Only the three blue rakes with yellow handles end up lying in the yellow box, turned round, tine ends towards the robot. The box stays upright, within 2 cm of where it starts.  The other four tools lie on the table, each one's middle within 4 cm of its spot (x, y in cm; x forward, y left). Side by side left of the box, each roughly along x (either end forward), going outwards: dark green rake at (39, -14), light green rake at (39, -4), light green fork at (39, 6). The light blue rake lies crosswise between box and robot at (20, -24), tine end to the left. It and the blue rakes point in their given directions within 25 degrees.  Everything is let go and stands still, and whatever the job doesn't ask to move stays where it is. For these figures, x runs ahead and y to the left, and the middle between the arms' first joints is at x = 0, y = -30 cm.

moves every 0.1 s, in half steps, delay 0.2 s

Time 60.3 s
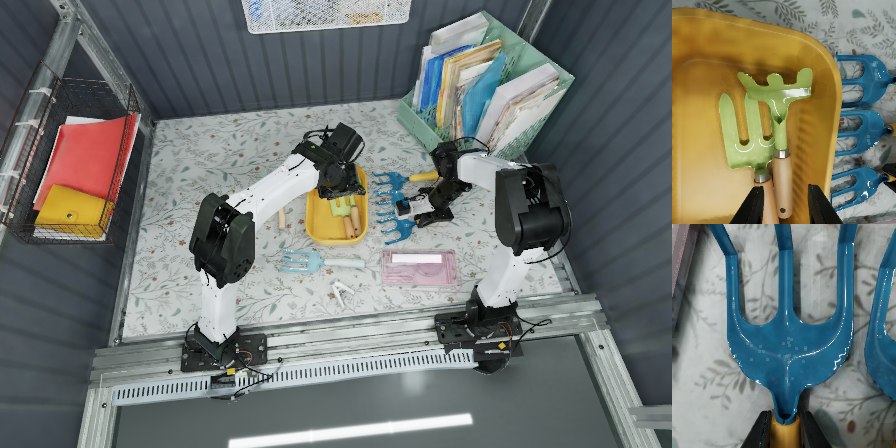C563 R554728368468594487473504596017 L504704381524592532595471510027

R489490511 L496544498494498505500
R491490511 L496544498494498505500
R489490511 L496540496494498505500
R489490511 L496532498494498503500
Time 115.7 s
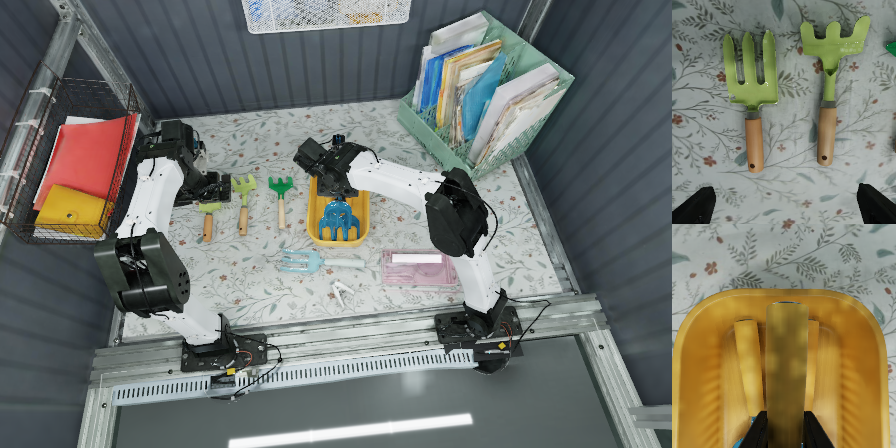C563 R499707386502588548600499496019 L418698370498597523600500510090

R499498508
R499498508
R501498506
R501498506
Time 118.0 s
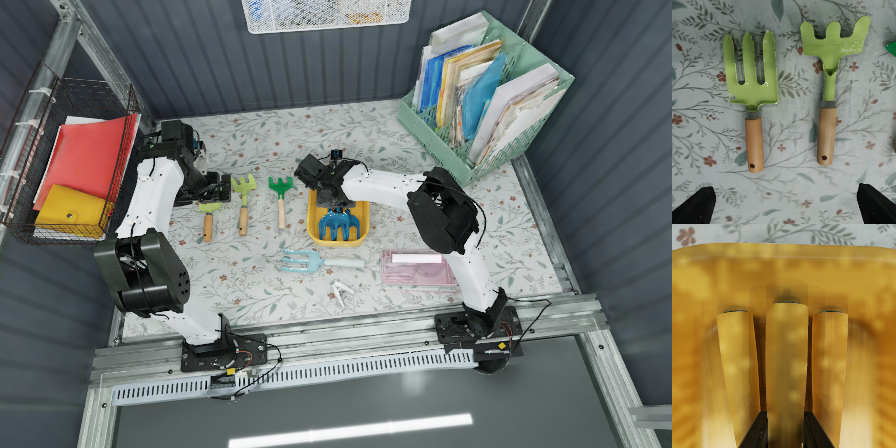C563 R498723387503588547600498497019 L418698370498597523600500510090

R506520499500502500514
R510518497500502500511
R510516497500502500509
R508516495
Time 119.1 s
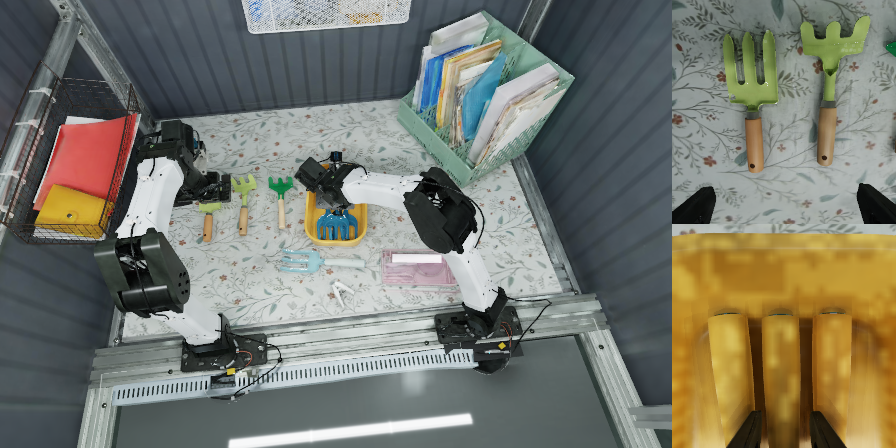C563 R498724388503587549600499496029 L418698370498597523600500510090

R507346466
R513356467498502500540
R523378468496502498540
R530430473495504494540
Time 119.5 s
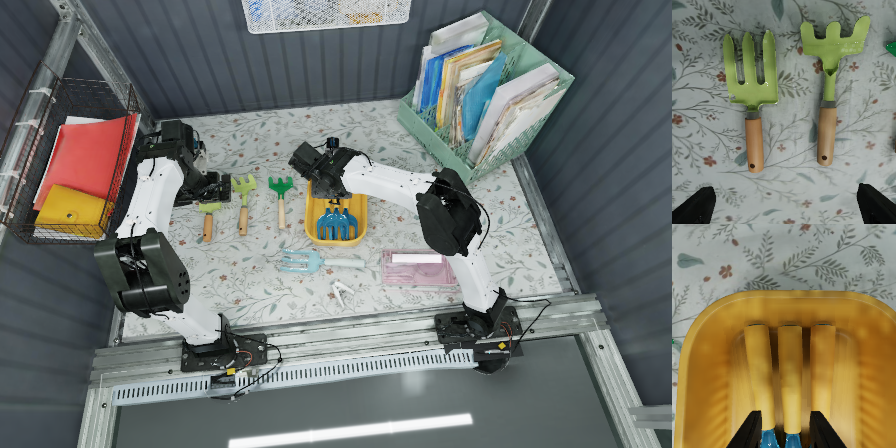C563 R494702387499586550600502498058 L418698370498597523600500510090

R532466475493504491522
R528484478495504494512
R519484484
R513482487
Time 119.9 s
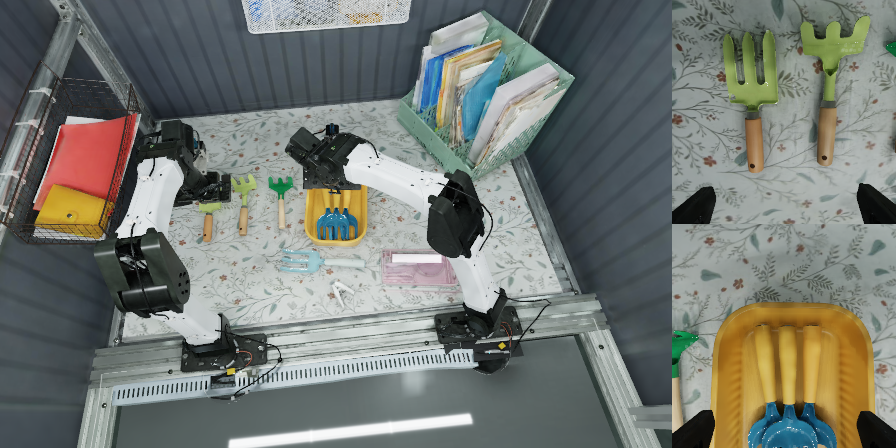C563 R497698385502588548600499498089 L418698370498597523600500510090

R511480489
R511480491
R509480491
R509480491
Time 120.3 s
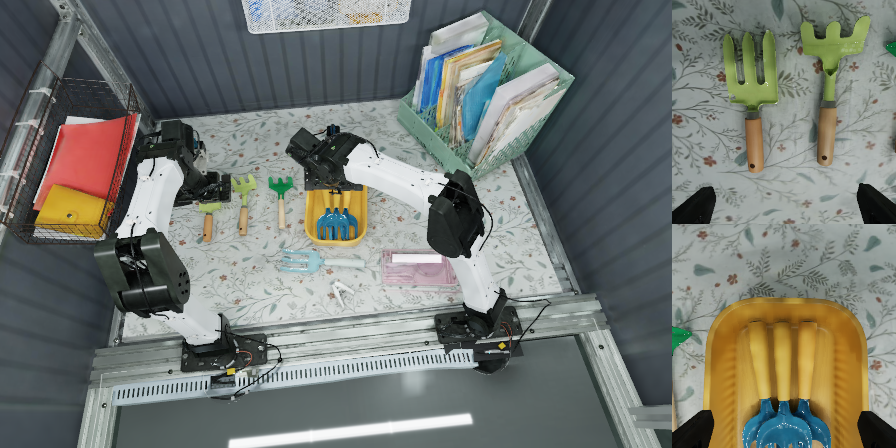C563 R497698385503588548600498498089 L418698370498597523600500510090

R509480491
R509480491
R509480491
R509480491
R509480491
R509480491
R507480493
R506482495
R504490496
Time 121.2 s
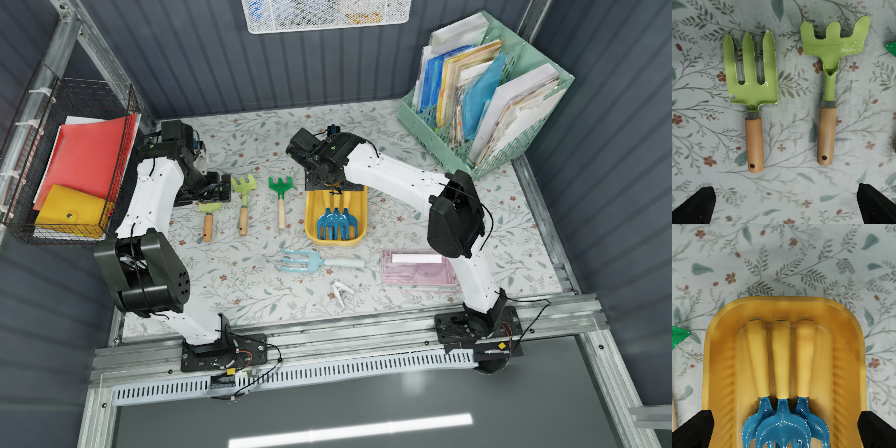C563 R497697384503588548600499497089 L418698370498597523600500510090

R504496498
hold
hold
hold
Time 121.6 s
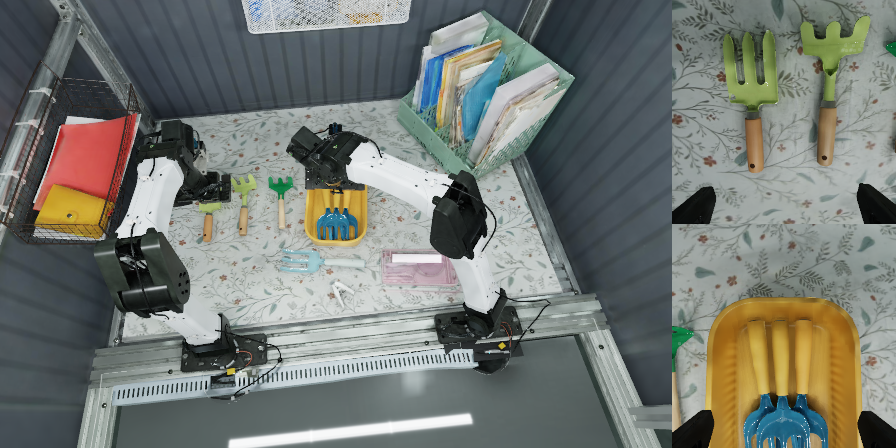C563 R498695384503588548600499496089 L418698370498597523600500510090

hold
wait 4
R500504498
R500504498
R500504498
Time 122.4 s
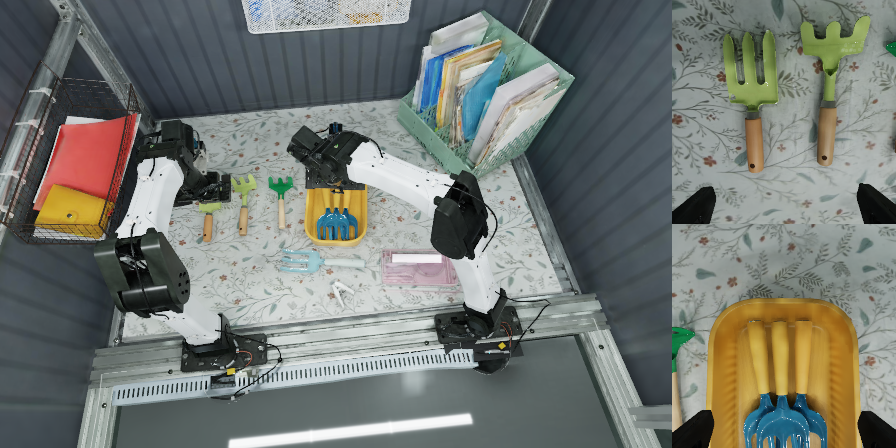C563 R498695384502587548600499496089 L418698370498597523600500510090

R500504498
R500504498
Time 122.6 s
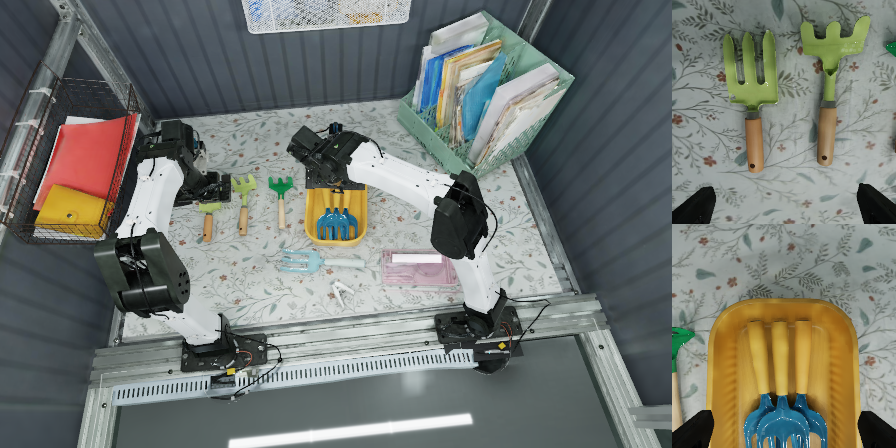C563 R498695384502587548600499496089 L418698370498597523600500510090

done
